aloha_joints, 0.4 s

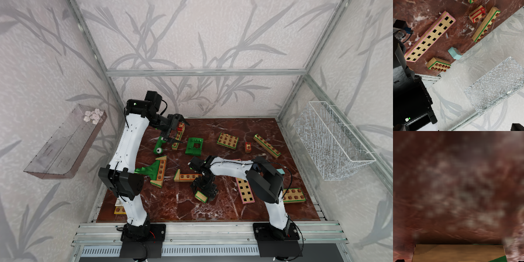R joints 55 119 81 -54 -22 85, 162 31 22, -33 19 -93, -51 -86 1, 85. L joints -11 106 125 -90 47 -72, 335 114 335, 8 -76 -65, 77 -37 52, 79. Camera -116 56 886, 64 0 -77, -1 -100 -1
[-0.192, 1.849, 2.186, -1.576, 0.816, -1.262, 0.85, 0.954, 2.072, 1.408, -0.947, -0.382, 1.488, 0.91]

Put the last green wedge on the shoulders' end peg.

[-0.192, 1.849, 2.186, -1.576, 0.816, -1.262, 0.86, 0.959, 2.072, 1.404, -0.934, -0.382, 1.495, 0.91]
